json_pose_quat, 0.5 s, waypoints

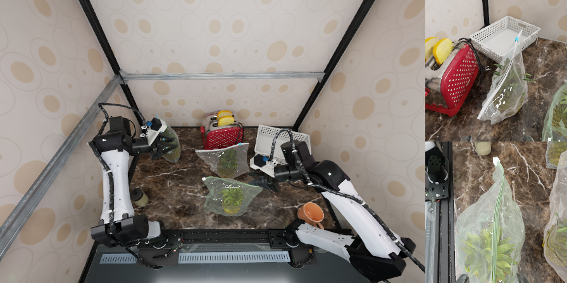R 156 -92 324, 14 78 -61, 98 -18 -1, 34. L 275 219 398, 41 -83 -38, -90 -43 -3, 35. Camera -126 65 886, 64 -1 -77, -1 -100 0
{"right": {"position": [0.156, -0.092, 0.324], "rotation": [0.285, -0.691, -0.572, -0.336], "gripper": 0.034}, "left": {"position": [0.275, 0.219, 0.398], "rotation": [0.289, 0.697, -0.450, 0.478], "gripper": 0.035}}

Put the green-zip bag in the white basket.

{"right": {"position": [0.167, -0.031, 0.266], "rotation": [0.285, -0.687, -0.574, -0.343], "gripper": 0.035}, "left": {"position": [0.275, 0.219, 0.396], "rotation": [0.300, 0.701, -0.443, 0.471]}}
